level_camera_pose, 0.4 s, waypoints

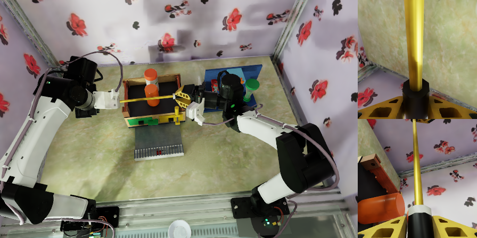R -11 595 457, -97 7 21, -1 -96 27, 19. L -309 593 425, -20 86 47, 9 49 -86, 18. Camera 841, -2 85 52, 100 2 0
R497649364403507521499404527019 L423648356480586547509549414018

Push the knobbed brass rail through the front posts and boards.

R501649365403507523499404527015 L418647356476578558509561422000
